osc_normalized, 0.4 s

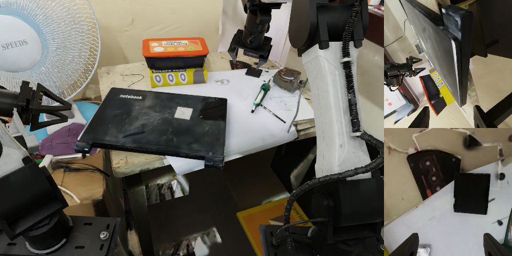R 546 -155 58, 36 -3 -93, -32 -94 -9, 69. L 264 302 57, 31 -85 -42, 17 49 -86, 47. Camera -196 0 439, 74 1 -67, 3 -100 3

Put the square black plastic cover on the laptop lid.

[0.024, -0.026, -0.010, -0.031, -0.019, -0.002, -0.49, 0.000, 0.000, 0.000, 0.000, 0.000, 0.000, -0.01]
